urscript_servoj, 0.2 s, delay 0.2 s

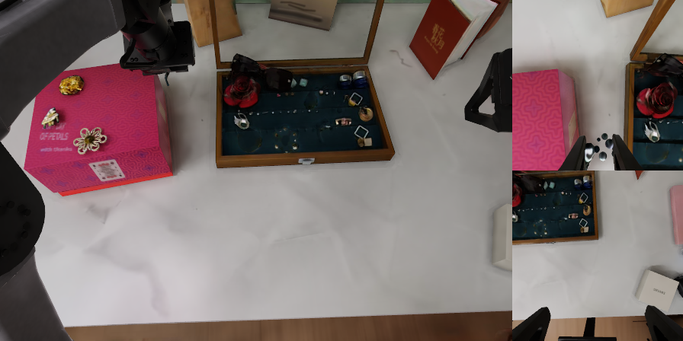R joints -13 77 98 -84 -5 -12, 275 -272 305, 44 0 -90, 0 -100 0, 92. L joints -12 116 105 -50 -7 -17, 499 152 159, 50 4 -87, 11 -99 2, 26. Camera 56 -2 559, 49 1 -87, 1 -100 0
servoj([-0.2212, 1.3399, 1.7056, -1.4732, -0.0933, -0.2012]) # right
rq_move(0) # right
servoj([-0.2064, 2.0202, 1.8315, -0.8708, -0.1257, -0.2931]) # left
rq_move(182) # left

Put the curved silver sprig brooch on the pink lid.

servoj([-0.0565, 2.0320, 1.9195, -0.8840, -0.0467, -0.1359]) # left
rq_move(190) # left
